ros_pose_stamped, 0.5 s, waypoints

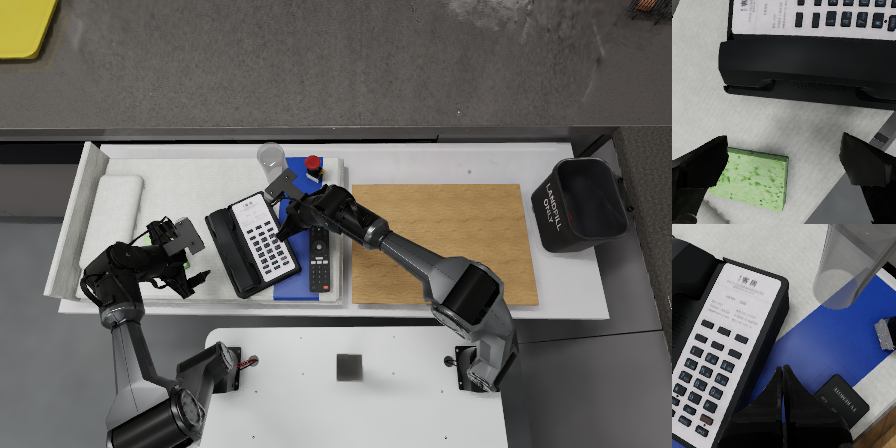R 319 117 145, 28 46 -84, 78 -63 -8, 0. L 227 331 159, 37 -17 -92, -83 -51 -24, 95. Camera 13 -9 933, 34 3 -94, -1 -100 -4
right_pose: {position: {x: 0.3192, y: 0.1170, z: 0.1452}, orientation: {x: -0.871, y: -0.404, z: -0.233, w: 0.154}}
right_gripper: {position: 0.0000}
left_pose: {position: {x: 0.2273, y: 0.3305, z: 0.1593}, orientation: {x: -0.844, y: 0.495, z: -0.205, w: 0.020}}
left_gripper: {position: 0.0946}

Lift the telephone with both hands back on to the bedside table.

right_pose: {position: {x: 0.3170, y: 0.1212, z: 0.1720}, orientation: {x: -0.861, y: -0.403, z: -0.259, w: 0.171}}
left_pose: {position: {x: 0.2241, y: 0.3179, z: 0.1428}, orientation: {x: -0.821, y: 0.533, z: -0.200, w: -0.039}}
left_gripper: {position: 0.0949}
